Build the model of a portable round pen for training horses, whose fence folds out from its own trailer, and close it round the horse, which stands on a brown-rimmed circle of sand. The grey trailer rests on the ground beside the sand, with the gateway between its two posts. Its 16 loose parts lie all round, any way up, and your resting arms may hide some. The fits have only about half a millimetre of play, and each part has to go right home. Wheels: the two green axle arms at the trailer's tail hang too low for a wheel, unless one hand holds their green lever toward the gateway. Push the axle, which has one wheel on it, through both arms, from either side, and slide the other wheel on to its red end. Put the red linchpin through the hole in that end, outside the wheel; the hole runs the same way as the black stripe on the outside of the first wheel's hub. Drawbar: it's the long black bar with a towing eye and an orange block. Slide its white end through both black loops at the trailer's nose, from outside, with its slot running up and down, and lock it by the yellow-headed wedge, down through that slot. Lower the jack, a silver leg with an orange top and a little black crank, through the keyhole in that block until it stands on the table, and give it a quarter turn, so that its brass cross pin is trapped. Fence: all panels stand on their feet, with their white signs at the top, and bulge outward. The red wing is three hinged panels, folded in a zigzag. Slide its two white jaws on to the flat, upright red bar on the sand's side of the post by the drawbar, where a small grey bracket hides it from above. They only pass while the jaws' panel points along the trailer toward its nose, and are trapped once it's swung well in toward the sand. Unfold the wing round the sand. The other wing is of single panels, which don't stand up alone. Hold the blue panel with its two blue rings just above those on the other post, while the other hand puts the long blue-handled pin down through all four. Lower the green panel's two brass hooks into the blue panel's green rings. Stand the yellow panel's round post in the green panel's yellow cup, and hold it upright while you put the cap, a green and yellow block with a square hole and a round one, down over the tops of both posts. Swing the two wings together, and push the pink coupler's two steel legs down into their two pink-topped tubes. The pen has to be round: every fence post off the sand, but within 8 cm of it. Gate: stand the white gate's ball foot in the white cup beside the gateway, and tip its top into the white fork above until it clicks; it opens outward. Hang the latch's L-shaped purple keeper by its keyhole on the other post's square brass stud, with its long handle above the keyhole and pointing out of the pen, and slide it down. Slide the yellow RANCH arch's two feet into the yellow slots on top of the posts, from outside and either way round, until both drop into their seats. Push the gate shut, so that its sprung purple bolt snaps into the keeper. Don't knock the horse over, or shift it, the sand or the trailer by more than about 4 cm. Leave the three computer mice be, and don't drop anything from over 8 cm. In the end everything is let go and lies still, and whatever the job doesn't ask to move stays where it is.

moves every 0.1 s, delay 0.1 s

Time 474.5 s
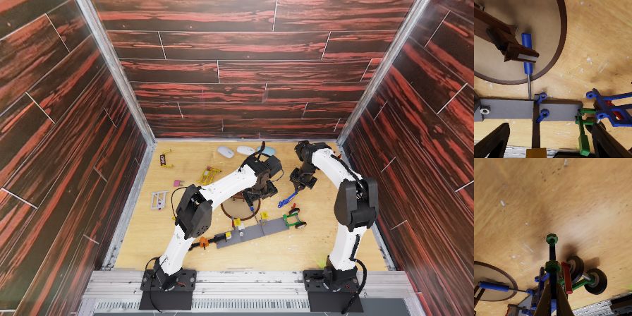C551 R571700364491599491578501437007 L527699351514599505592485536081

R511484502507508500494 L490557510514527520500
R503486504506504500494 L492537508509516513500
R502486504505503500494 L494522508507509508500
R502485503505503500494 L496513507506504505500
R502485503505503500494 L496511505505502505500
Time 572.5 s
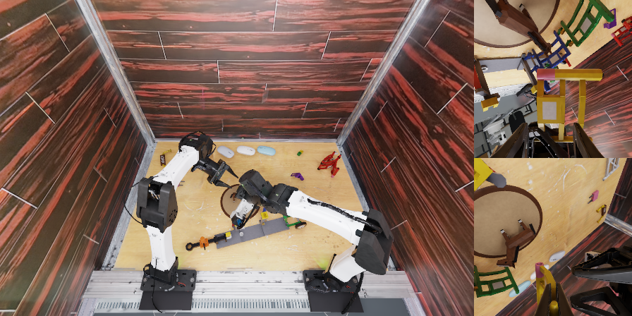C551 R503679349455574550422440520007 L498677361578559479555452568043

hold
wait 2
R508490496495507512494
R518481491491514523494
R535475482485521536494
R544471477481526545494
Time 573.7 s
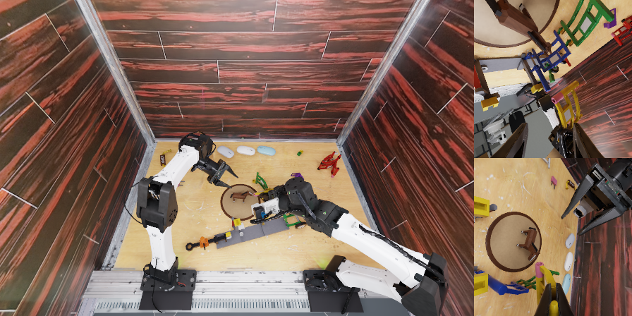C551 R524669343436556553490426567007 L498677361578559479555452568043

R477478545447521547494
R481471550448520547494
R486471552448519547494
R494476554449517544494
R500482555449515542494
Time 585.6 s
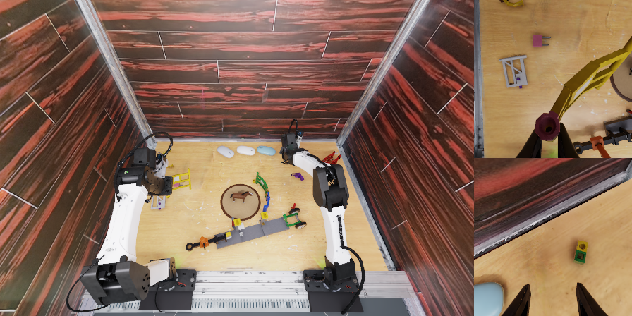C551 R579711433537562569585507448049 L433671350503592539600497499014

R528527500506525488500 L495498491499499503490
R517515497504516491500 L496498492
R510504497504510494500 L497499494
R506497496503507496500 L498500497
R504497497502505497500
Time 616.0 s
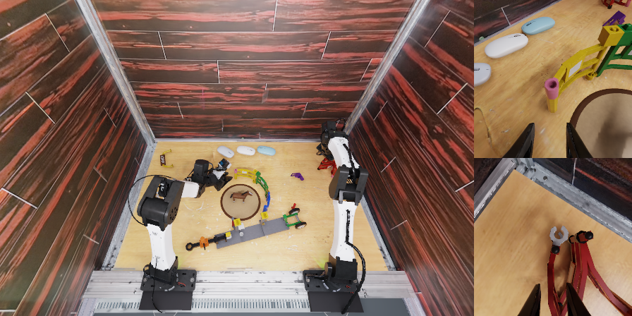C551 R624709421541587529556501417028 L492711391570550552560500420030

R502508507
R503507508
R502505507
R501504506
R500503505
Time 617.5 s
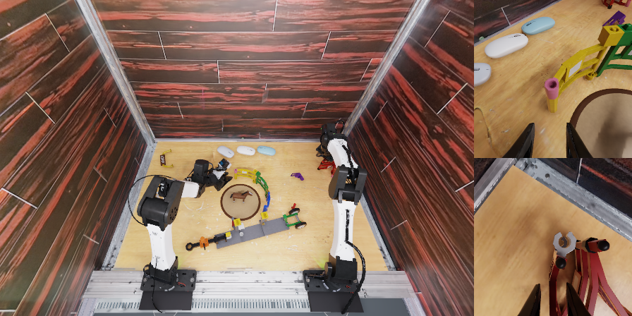C551 R625713423540587529558501418028 L492711391570550552560500420030

R500497500
R500497500
R500497500
R500497500
R500497500
R500497500
R500497500
R500497500
R500497500
R500497500
R500497500
R500497500
R500497500500500499480
R500497501500500499480
R500497501500500500482
R500497501500500500493
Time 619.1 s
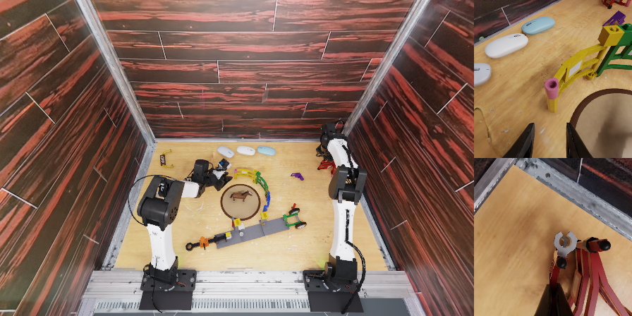C551 R625713423540587530558501418006 L492711391570550552560500420030

R500499500500500499495
R500501500500500500495
R500501500500500500495
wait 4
R497493499
R495485497
R494478495
R495470494
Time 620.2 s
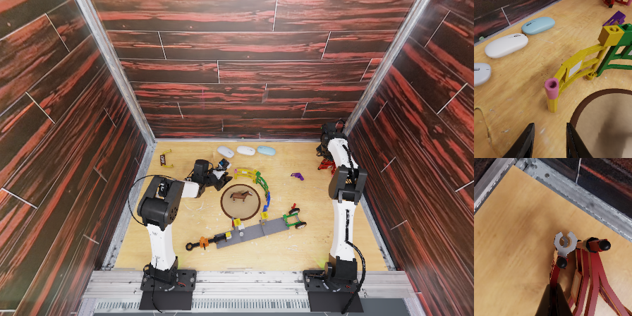C551 R625712422540587529558500418006 L492711391570550552560500420030

R496472496
R496475497
R497476499504500499495
R497477500504500499495
R497477501504500499495
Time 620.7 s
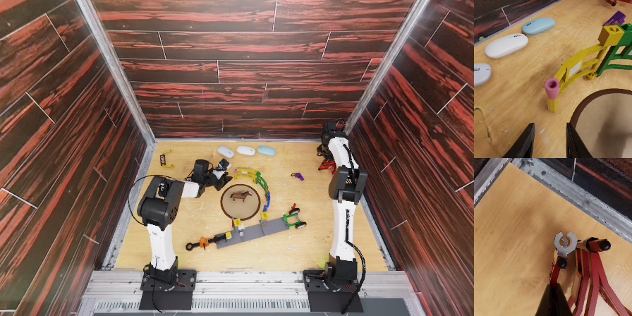C551 R625711421539588527558499418006 L492711391570550552560500420030

R497479502504500499495
R497482501503500499495
R499486501
R501492500
R502497500
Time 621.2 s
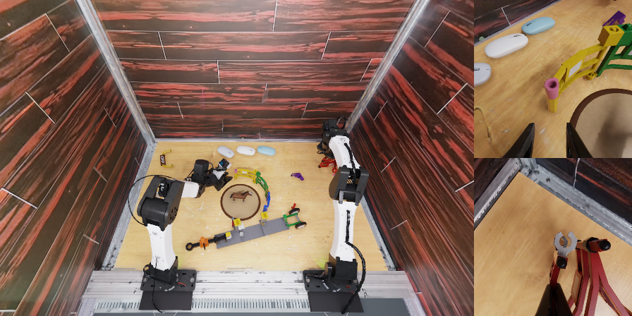C551 R624705421539587530558501419006 L492711391570550552560500420030

R502500500
R502500500
R502501500
R502503500
R501503500
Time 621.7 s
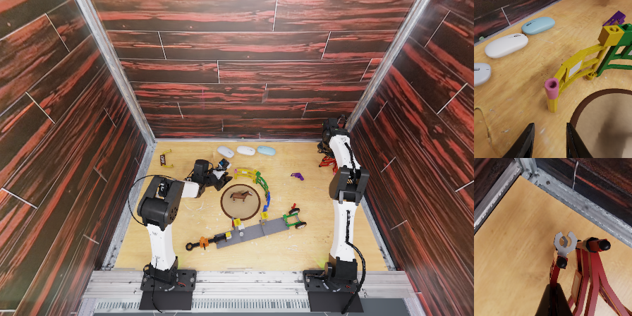C551 R624704421540587530558501419006 L492711391570550552560500420030

R501503500
R501503500
R500503500
R500503500
R500503500
R500503500
R500503500
R500503500
R500503500
R500503500
R492497496496488500495
R484490492491477499495
R471477484488462499495
R461459479488452500495
R451446471490444500495
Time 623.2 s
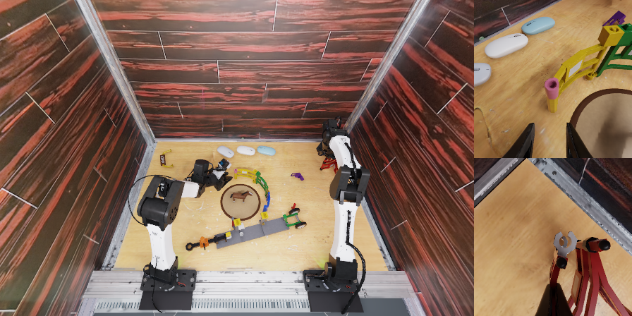C551 R621704418536589528573492432006 L492711391570550552560500420030

R446440469492440501495
R442446464494438500495
R441455462496437500495
R440465457500436500495
R438468457504436501495
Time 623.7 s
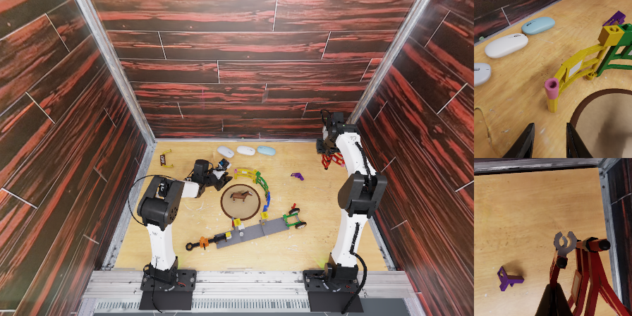C551 R604682405514591538599487494006 L492711391570550552560500420030

R437468458512437501495 L500501499499501500500
R434465463520438503495 L500502498
R432465462527440505495 L505487496500502498494
R431463463532443507495 L509470495502504496494
R432462462537446509495 L519443490509508491500
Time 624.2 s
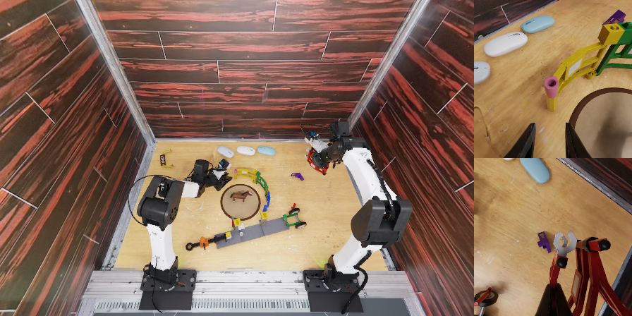C551 R584672385484586548580483557006 L492711391570550551560500420027

R432459461540448511495 L527419487516512486500
R434456458542451513495 L533410477522517483500
R436452456543453514495 L537411467524520481500
R439449452543456514495 L534421456524522482500
R442447449544457515495 L531427449523523483500
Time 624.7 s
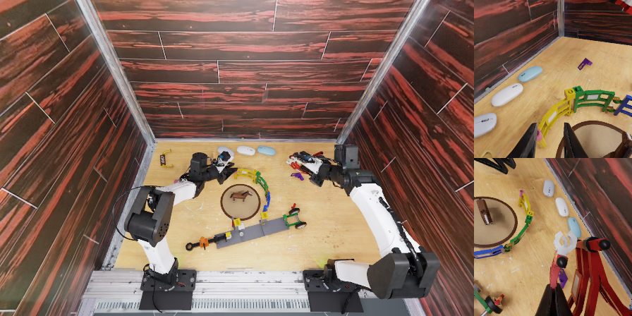C551 R564662367447559560544459580006 L500682385583527549548509413025

R446446445542459516495 L526430443524523484500
R449447442541460517495 L522430438525523484500
R451448439538461519495 L517434432526524485500
R453450436535462520495 L513438429526524486500
R456451433529463522495 L507445424526524488500
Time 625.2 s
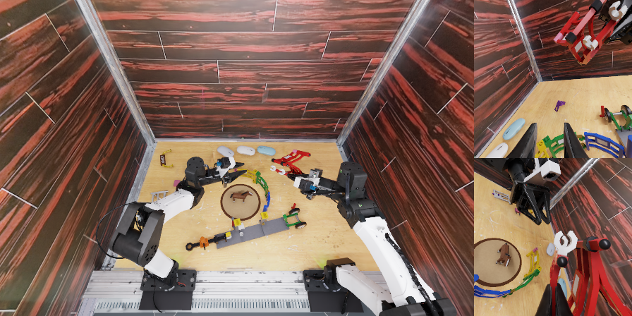C551 R546646348416521550522430567006 L509657365596498528527528408025

R459452431523463524495 L503450421526524489500
R464455429515463524495 L498457417526524490500
R469459427509463524495 L495463415527524491500
R476466428504464521495 L490472416526523493500
R482472430500466519495 L487479418526522494500
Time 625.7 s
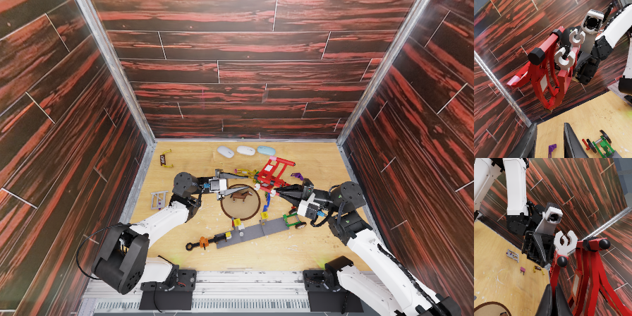C551 R529632324401488511516423561006 L509638335598480494506556418025

R488485445498472512495 L487488434520517496500
R492496458497478507495 L490495448514513497500
R497501475498486503495 L494500470506508499500
R499504485499492501495 L498504485501504501500
R500505492499495500495 L500505496498502501500
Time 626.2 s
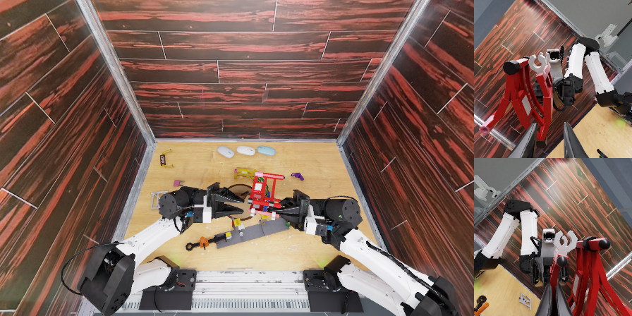C551 R523627307405474484509426567006 L505631313593479471497576435025

R500507494500496499495 L501506499497501502500
R500508495499497499495 L502506500496501502500
R499509495499497498495 L502507501495500502500
R499508496499497498495 L502506501495500501500
R499504497 L502504501496500501500
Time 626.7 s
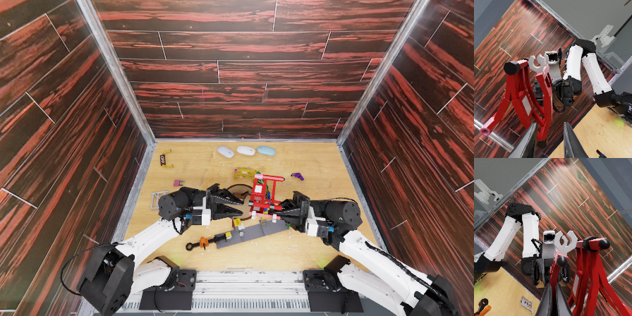C551 R524627306405474482508426567006 L505632312593479469495576435025

R500503499 L501501502
L501499503
L501499502
L500499502
L500499502
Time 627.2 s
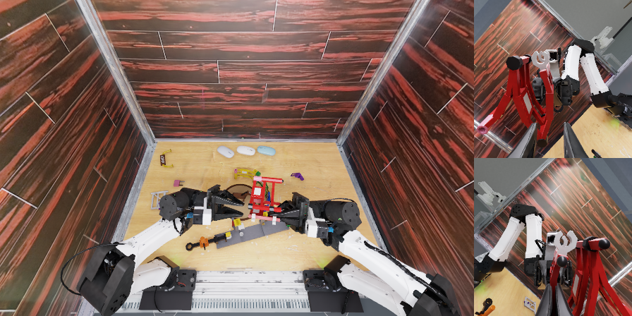C551 R523628305405474480505426568006 L505633312593480469494574433025

L500499502
hold
L503499501
L506499501500498500500
L508499500
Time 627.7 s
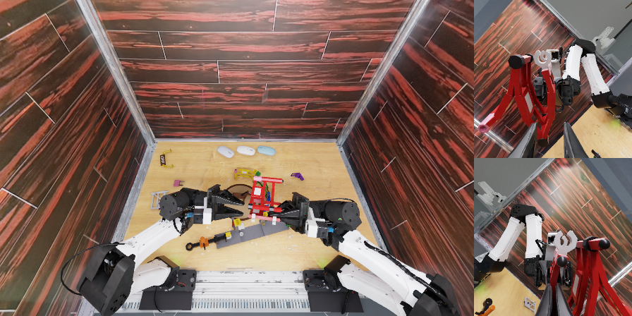C551 R523628305405474480505426568006 L505633312593479470495573432025

L508497498
L508495497503499499500
L508494497504499498500
L507492497505499498500
L507491497505499498500
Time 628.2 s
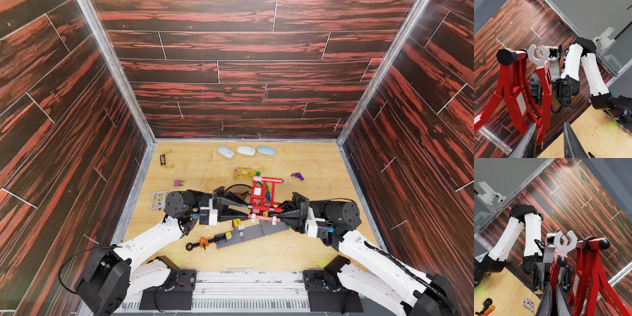C551 R523628305405474480505426568006 L509634311593480471494571430025

L506490496505499498500
L505489496505499498500
L504489496505499498500
L504489496505499497500
L504489496505499497500
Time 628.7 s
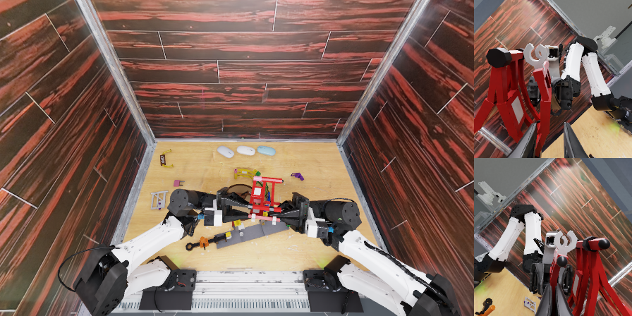C551 R523628305405474480505426568006 L512634311594480472494571430025

L504489496505500498500
L503489496505500498500
L503489496505500498500
L503490495505500497500
L503489495505500497500
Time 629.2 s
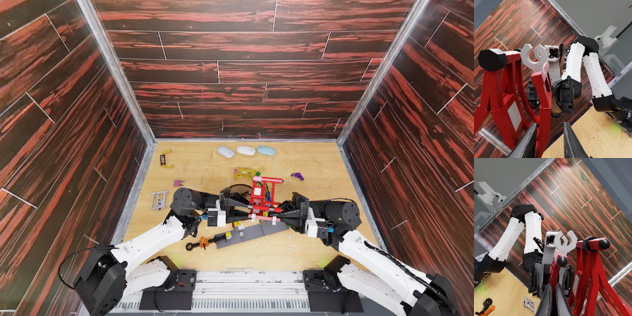C551 R523628305405474480505426568006 L514633310594480472494571430025

L503488495506500497500
L502488496506500497500
L501489496505500497500
L500490496505501498500
L499490496505501498500
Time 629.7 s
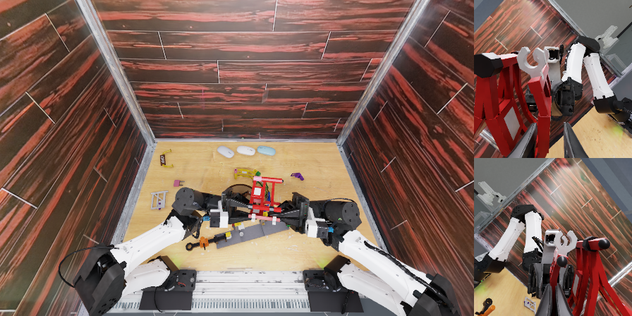C551 R523628305405474480505426568006 L515633309594480472495571430025

L499490496505501498500
L498490496505501497500
L498492496505501498500
L498495496504501498500
L498496496503501499500
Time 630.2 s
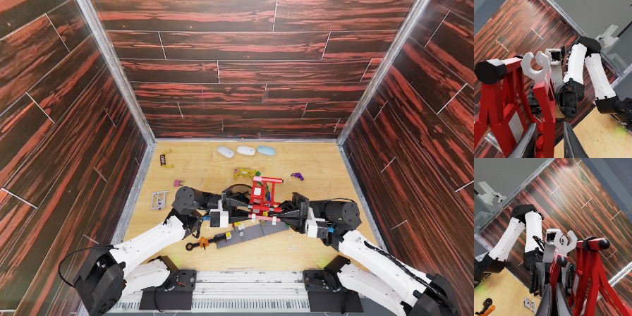C551 R523628305405474480505426568006 L516631309594479472496573431025

L499498497
L499498497
hold
hold
hold
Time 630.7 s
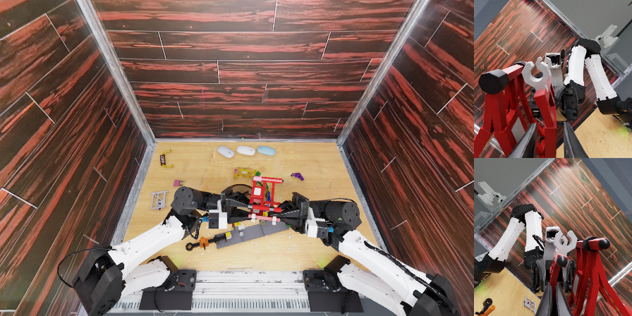C551 R523628305405474480505426568006 L515630309593479471496574433025

L500501500499500500485
L500501501499500500485
L500501501499500500482
L500501501499500500489
L500501501500500500492
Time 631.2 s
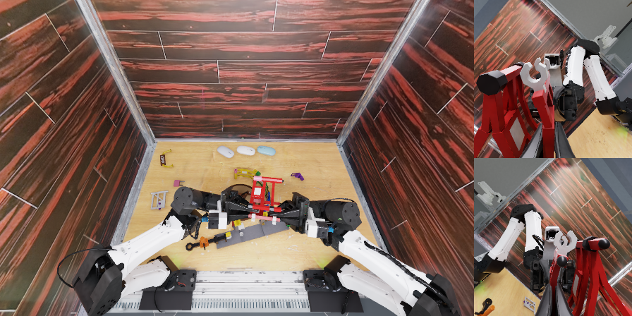C551 R523628305405474480506426567006 L515630308593479470495574433009

L500501501500500500492
L500501501500500500492
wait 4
R501498498500499500518
R502497496501498501518
R510498497500498501514
R518500498
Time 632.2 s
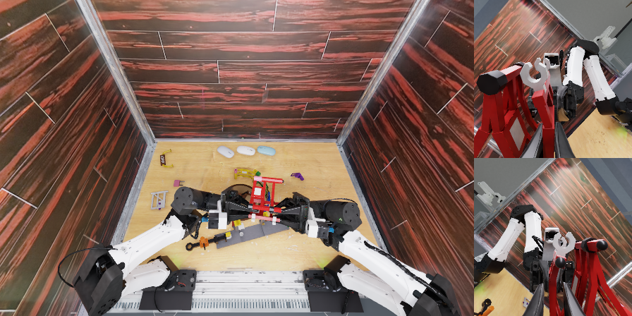C551 R524628305406473480506426567022 L515630308593479470495574433009

R529508506495505498500 L502503503499498501492
R537513509492510497500 L503506505499497502492
R540513518486519497538 L503524516499489508492
R538511525481525499538 L503540527500481513492
R529509544471526500520 L496564531502474523492
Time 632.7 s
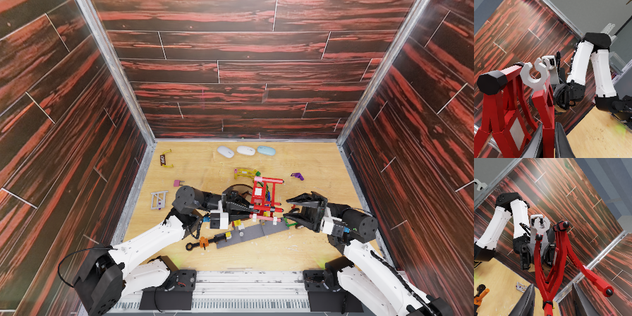C551 R537629311404472500521430568049 L516633310594482472495574433009

R521511564461527502500 L488581531504471531492
R518517583453528503500 L478587525504474539492
R521519588451529503500 L470589518504478544492
R527526584452531501500 L461579510499483547492
R531534578452532499500 L454562503496487547492
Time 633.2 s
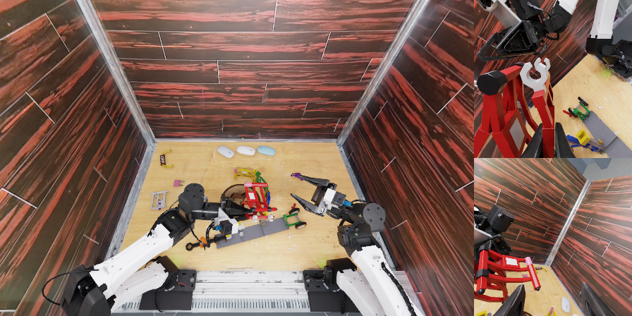C551 R547630333412478543548462579060 L511658319598519502488573433009

R535542565454532497500 L447543498490486545492
R539547555455531495500 L441534495484484544492
R543552542457530493500 L437534495476476542492
R546554532457529491500 L434535497470469540492
R547555517458528489500 L434539500467463538492
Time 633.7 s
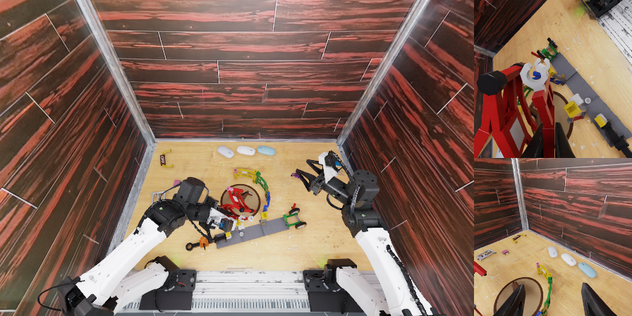C551 R561644357438515577578502563060 L494671322573566517473552419009

R547553506459526488500 L435539503467459537492
R547549492460524487500 L442537506470460533492
R548548484460523487500 L449535508473462531492
R547544472460521486500 L470534509480471523492
R546540464460520485500 L489534509487479516492
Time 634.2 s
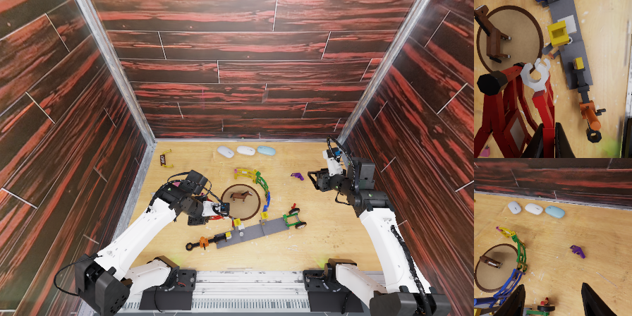C551 R579662361471561573595513527060 L474686328530595511503511401009

R543531458462517485500 L507535503493488508492
R540524455463515485500 L518539500498494502492
R531513465472511489500 L517541494498498501492
R523505475480507493500 L513539494498499500492
R512501484488503496500 L508528495497500501492
